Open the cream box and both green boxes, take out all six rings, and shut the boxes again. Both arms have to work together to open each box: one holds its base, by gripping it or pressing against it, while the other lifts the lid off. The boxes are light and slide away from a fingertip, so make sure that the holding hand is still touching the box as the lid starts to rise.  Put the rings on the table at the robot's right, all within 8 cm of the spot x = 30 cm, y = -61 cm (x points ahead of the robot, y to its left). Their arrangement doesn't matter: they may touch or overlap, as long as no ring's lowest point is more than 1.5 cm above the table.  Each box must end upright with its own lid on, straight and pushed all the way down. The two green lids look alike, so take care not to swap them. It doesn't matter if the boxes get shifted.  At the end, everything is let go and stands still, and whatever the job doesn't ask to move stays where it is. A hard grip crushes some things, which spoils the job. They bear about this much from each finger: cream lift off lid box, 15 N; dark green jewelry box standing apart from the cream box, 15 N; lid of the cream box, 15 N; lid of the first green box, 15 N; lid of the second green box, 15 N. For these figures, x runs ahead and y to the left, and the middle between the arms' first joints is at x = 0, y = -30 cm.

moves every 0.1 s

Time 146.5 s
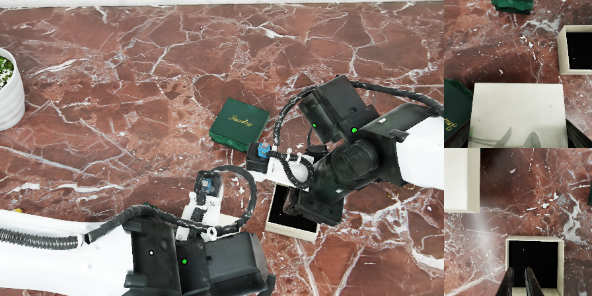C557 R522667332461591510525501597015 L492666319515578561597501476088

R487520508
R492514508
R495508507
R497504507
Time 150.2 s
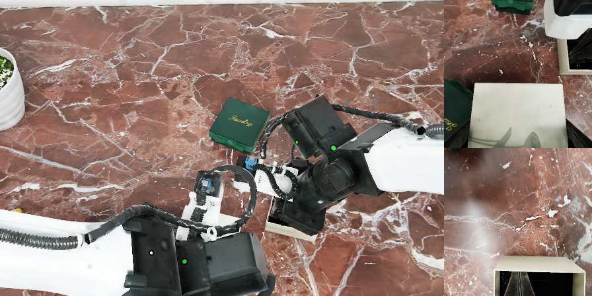C557 R519678334460591510526500597002 L492666319515578561597501476088

R502501499
R502501499
R501500500
R501499500
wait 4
R501494500
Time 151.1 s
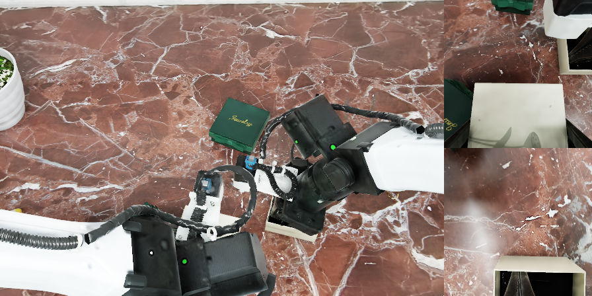C557 R519678334460591510526501597002 L492666319515578561597501476088

R501489500
R500477500
R498465501
R495460504503499504500
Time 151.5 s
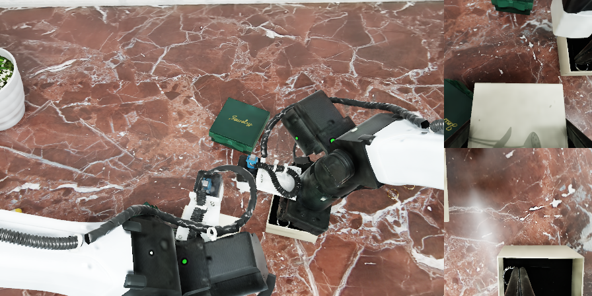C557 R521675333465593507526503596002 L492666319515578561597501476088

R493462506504499505500
R494475504503499505500
R494484502503499504500
R494487503503499505500
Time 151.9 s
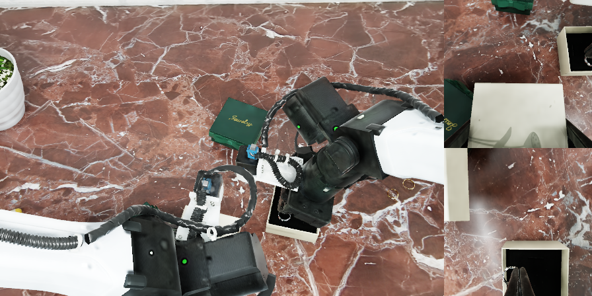C557 R522670333465594506526503596002 L492666319515578561597501476088

R492486505504499505500
R492485507505499506500
R491485507505499506500
R491486507505499506500
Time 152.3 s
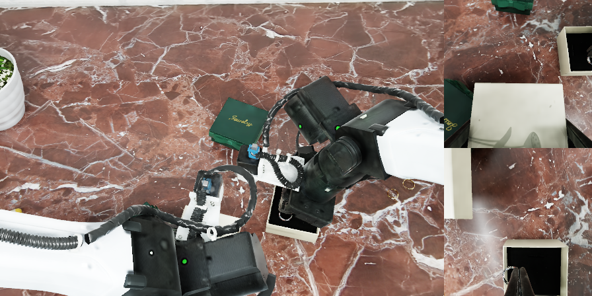C557 R521669333465593507526502597002 L492666319515578561597501476088

R492490506504499505500
R493494504502499504500
R495497502501499503500
R496498501
